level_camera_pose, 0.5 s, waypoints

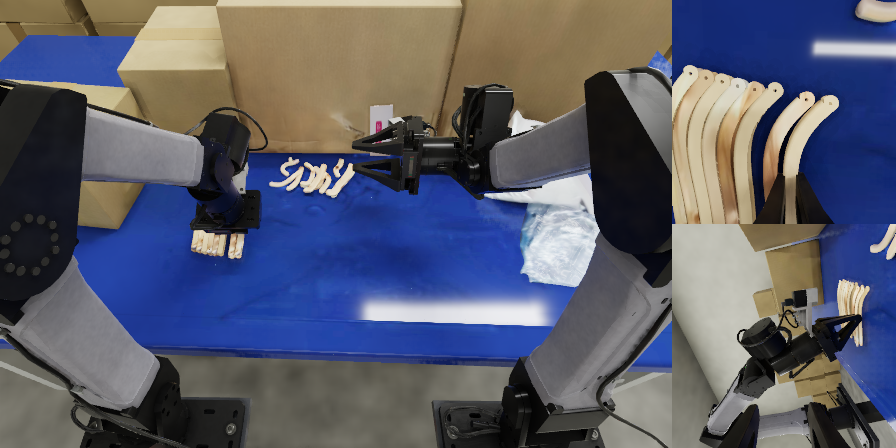R 36 390 425, -99 7 9, 5 98 -22, 37. L -178 545 409, -2 95 32, 100 1 2, 9. Camera 562, 0 80 60, 100 1 0
R509598356401507509505598478037 L455636352498595532600501502009

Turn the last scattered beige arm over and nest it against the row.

R509598356401508510506597478038 L454636352498595532600500505000
